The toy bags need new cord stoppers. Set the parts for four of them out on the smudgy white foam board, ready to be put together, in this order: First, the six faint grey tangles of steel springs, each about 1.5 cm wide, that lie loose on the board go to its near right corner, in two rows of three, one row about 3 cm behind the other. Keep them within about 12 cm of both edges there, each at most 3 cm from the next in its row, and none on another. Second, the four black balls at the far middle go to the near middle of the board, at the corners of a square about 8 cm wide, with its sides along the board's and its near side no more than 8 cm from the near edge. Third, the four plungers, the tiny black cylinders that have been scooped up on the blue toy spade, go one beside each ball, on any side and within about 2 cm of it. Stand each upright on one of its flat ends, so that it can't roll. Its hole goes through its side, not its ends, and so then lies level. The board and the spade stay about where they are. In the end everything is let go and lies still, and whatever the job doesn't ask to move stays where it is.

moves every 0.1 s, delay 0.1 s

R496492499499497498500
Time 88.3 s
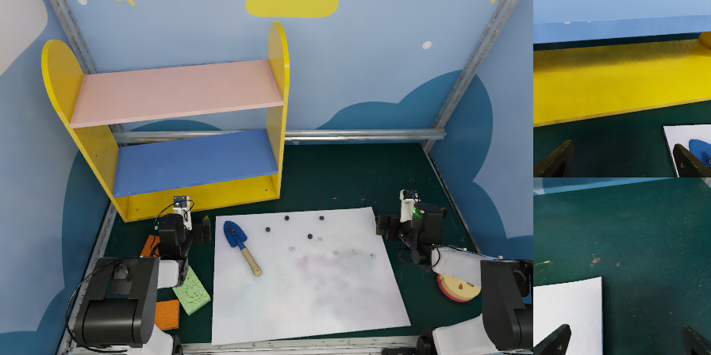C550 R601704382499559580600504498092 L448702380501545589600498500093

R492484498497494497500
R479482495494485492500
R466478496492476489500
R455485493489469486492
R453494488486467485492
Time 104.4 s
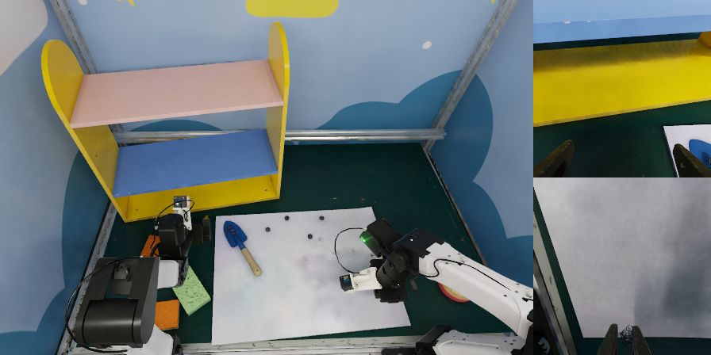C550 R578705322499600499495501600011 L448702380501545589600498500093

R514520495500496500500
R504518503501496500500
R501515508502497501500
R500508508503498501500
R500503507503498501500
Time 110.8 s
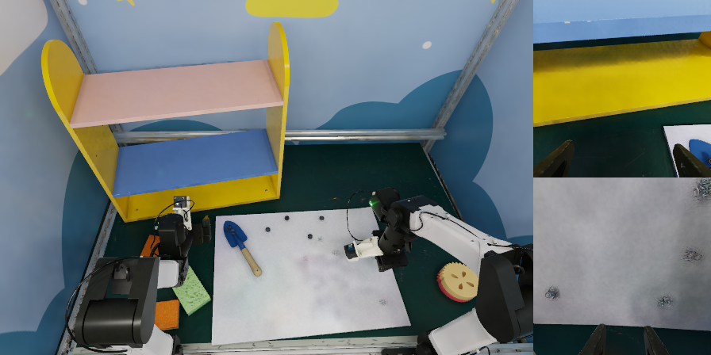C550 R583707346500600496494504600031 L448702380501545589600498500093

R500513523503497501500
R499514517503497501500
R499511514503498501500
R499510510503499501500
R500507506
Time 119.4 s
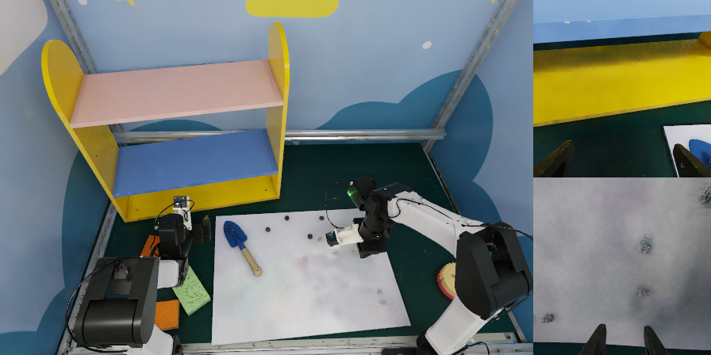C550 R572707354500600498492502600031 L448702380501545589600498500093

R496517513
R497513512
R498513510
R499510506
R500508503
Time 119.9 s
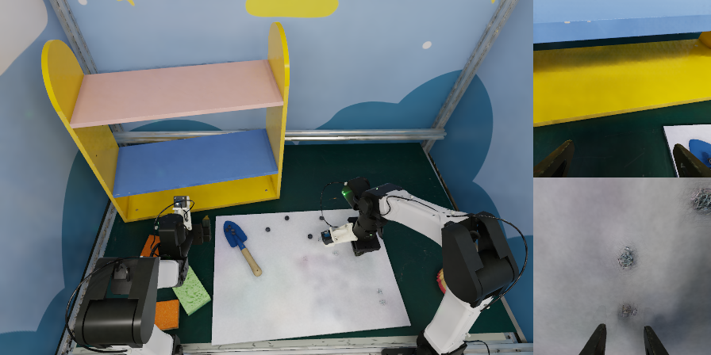C550 R570712358499600499492501600031 L448702380501545589600498500093

R501506501
R501505500
R502505499
R502504499
R501503499
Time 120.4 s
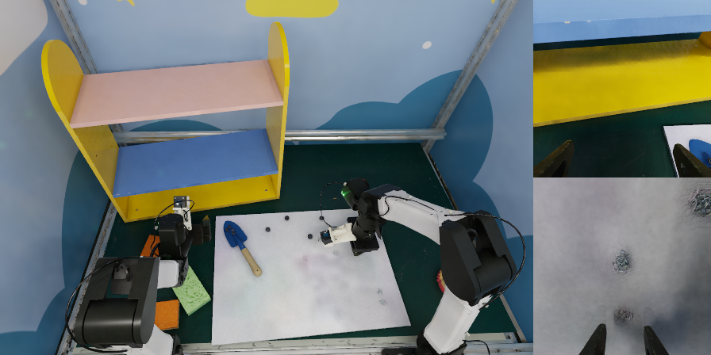C550 R570713359499600500492500600031 L448702380501545589600498500093

R501503499
R501503499
R501503499
R501503499
R501503499
R501503499
R501502500
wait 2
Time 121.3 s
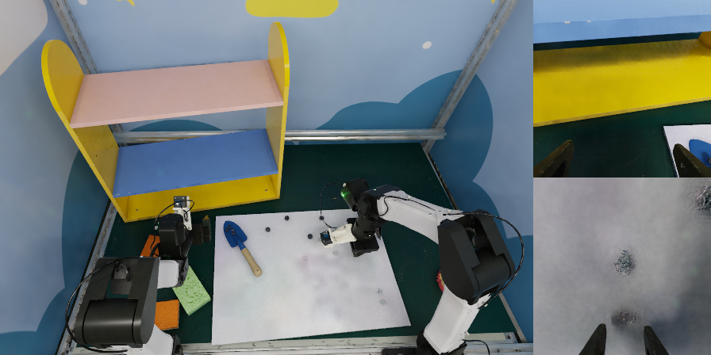C550 R570714358500600499492501600031 L448702380501545589600498500093

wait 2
R500501501
R500503500
R499505500
R499506500
R499506501
R499505501
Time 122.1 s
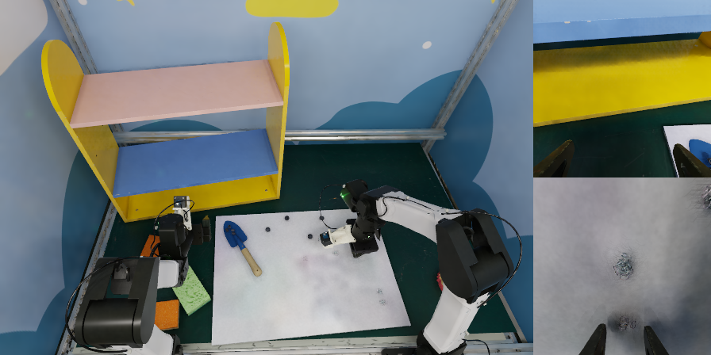C550 R570715358500600498492502600031 L448702380501545589600498500093

R499504501
R499504500
R500503500
R500502500
hold
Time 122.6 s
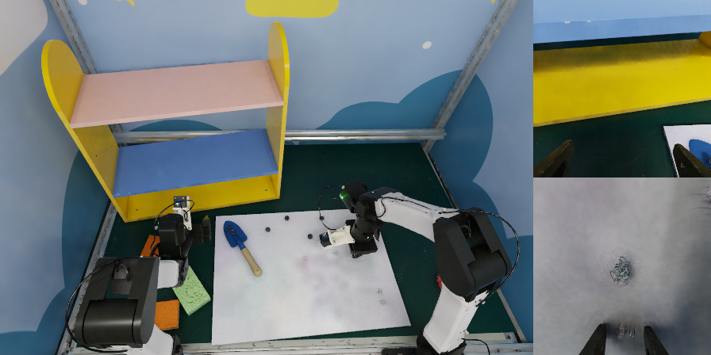C550 R570717359500600499492501600031 L448702380501545589600498500093

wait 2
R500500499500500500495
R500500499500500500495
R500500499500500500492
R500500499500500500492
R500500499499500500492
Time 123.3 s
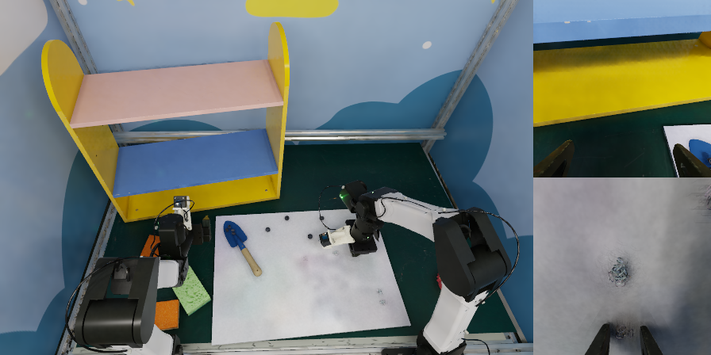C550 R570717359499600499492501600023 L448702380501545589600498500093

R500500498499500500492
R501500498499500500492
R500500498499500500493
R500500498499500500495
R500500498499500500495
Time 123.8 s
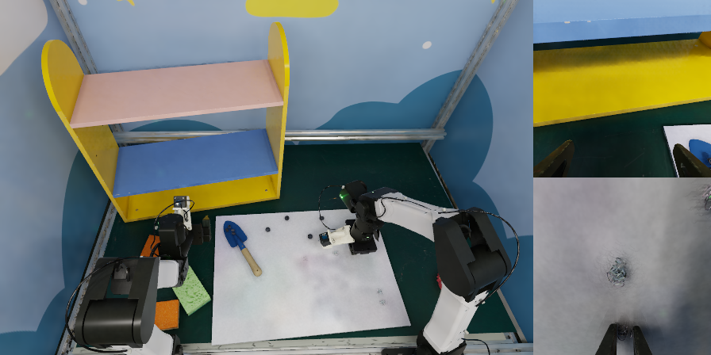C550 R570717359499600499492501600013 L448702380501545589600498500093

R501500498499500500495
R501489497499500500506
R501478496
R504466480
R506455468
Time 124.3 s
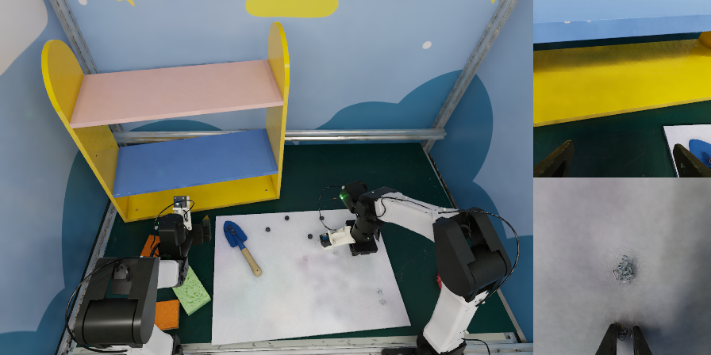C550 R571716358500600497492503600013 L448702380501545589600498500093

R510458451
R513470435
R514487425
R513494426
R511500437
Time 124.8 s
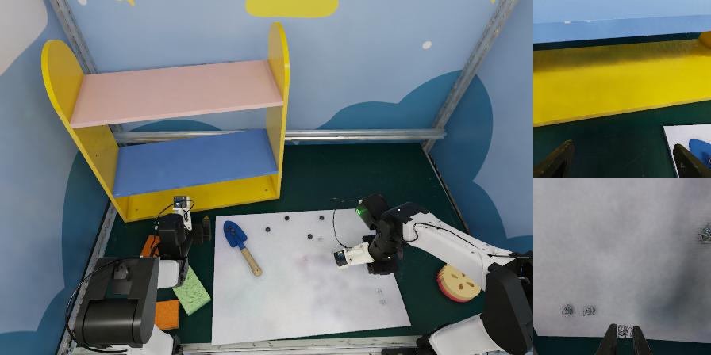C550 R576705337500600499491501600013 L448702380501545589600498500093

R508504446
R503513467
R498520484
R495519498
R492517506502502501500
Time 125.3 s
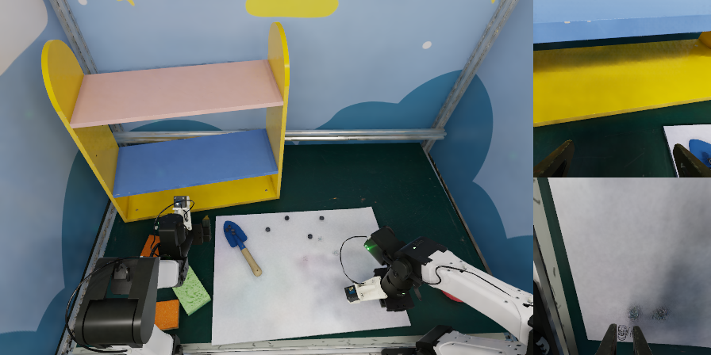C550 R580710319501600496491504599013 L448702380501545589600498500093

R492510508504501502500
R493506507504501502500
R494504505503501502500
R495503504
R495504503
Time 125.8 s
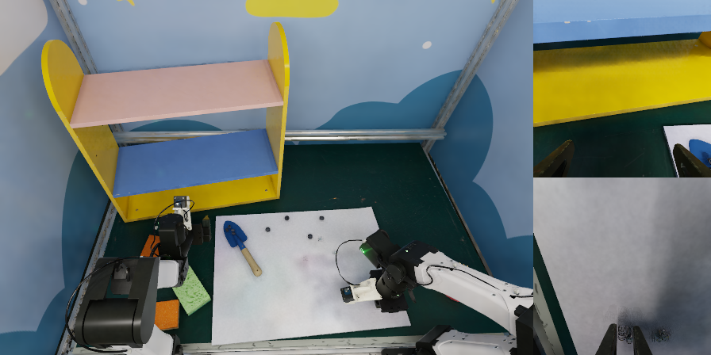C550 R579714320500600497492503600013 L448702380501545589600498500093

R496504502
R496504502
R496503502
R496502502
R496500502
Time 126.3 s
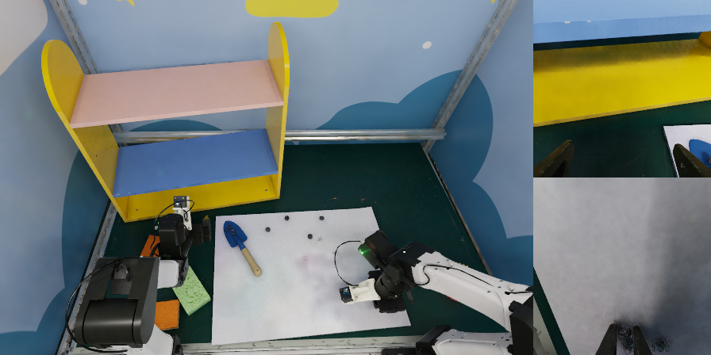C550 R579716320500600498492502600013 L448702380501545589600498500093

R496500501
R496499501
R497499501
R497499501
R497499501
R497499501
R497499501
R497499501
R497499501
R498499501
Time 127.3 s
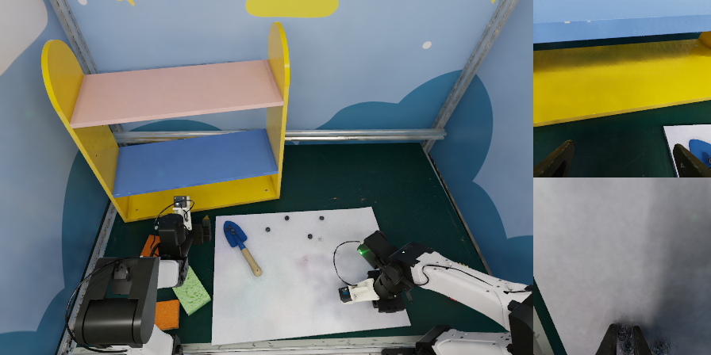C550 R578716321500600498492502600013 L448702380501545589600498500093

hold
hold
hold
R499499501501500500514
R499499500501500500507
hold
